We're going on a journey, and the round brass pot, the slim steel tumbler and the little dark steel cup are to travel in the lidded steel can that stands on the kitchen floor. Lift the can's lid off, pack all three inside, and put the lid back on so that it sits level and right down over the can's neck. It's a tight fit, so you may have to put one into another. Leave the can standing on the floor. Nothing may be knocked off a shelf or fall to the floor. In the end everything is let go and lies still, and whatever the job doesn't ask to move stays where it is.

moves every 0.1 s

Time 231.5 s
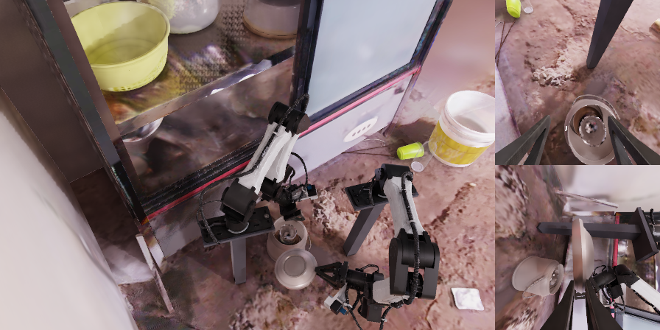C554 R553787362409524533477403508015 L551797425566575500505496400079

R495505513499505499500 L506494517493488509500
R489509527497509499500 L501488511491486511500
R490510526497509499500 L499489506493489510500
R492512534499510499500 L493487500494489510500
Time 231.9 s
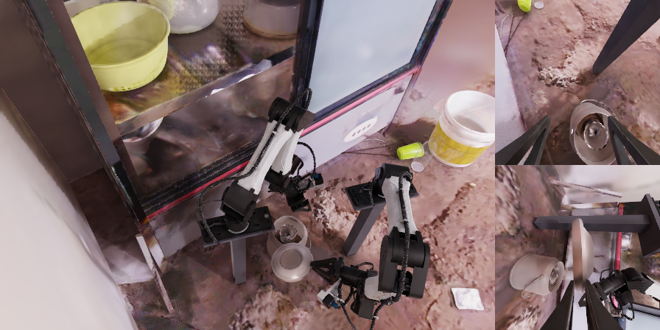C554 R550787367412525540478403512015 L554792430562578503515492401079

R496516536500510498500 L483488491492488511500
R498516537501510498500 L480489488492489511500
R497516545500513498500 L480483491493488511500
R497516548499515499500 L480481494494487510500
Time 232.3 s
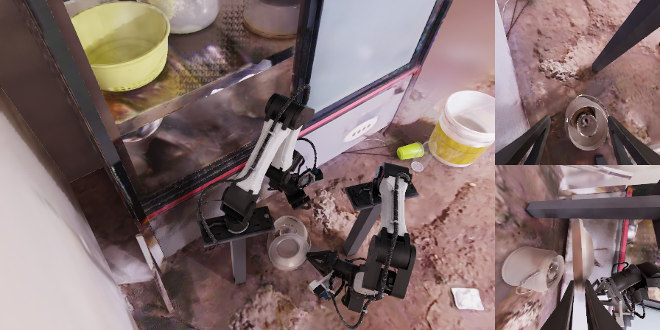C554 R547791377417525549479403512015 L551786429557582504526487404079

R499514539498512499500 L483485496495489509500
R501514541498512500500 L483484498495487508500
R503514542498513500500 L482484500494485509500
R503513536498511500500 L484486501495487508500
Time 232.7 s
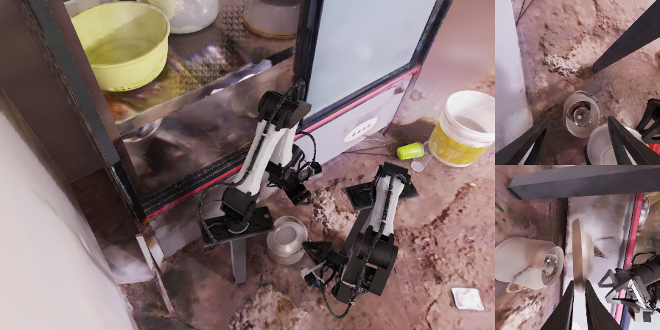C554 R546794388424525560480403515015 L549779429554584506537484408079

R504513542498514500500 L485482505495485507500
R505512544498515501500 L483481504494483508500
R506510535498512501500 L483486501495486507500
R506516531498511501500 L482484501496485507500
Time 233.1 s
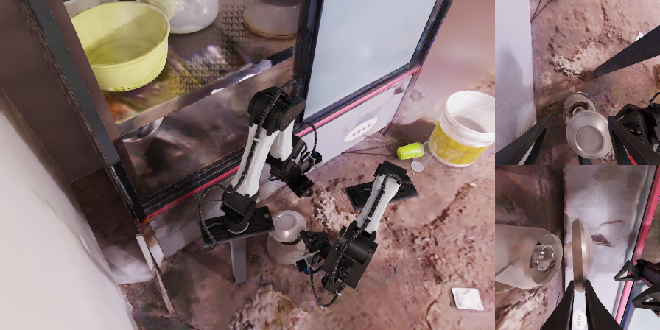C554 R546796399433525570483403518015 L549771431552585510547482414079

R504521525497509502500 L479485497495484508500
R503520519496507502500 L479489497496486508500
R502512511498505501500 L481487499497487508500
R501503503 L481490498497488508500
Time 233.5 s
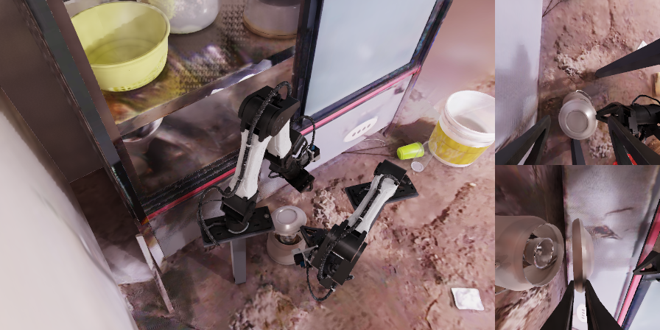C554 R547800405438525574485403520015 L547765432549586513556480420079

R501500500501500499500 L481490496497488508500
R502498501 L483493497498490507500
R502499501 L484500496498493507500
R502499502 L485505496498495507500
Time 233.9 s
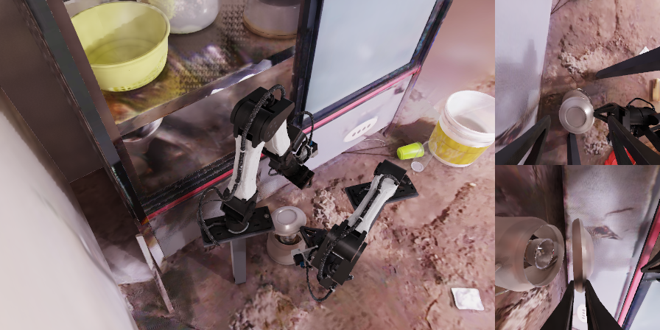C554 R547800405438525574486403520015 L545761432546587516564480425079

R502499501 L490504498500497505500
R502499501 L494501501502498503500
R502499501 L497499503503499501500
R502499501 L498497505504499500500
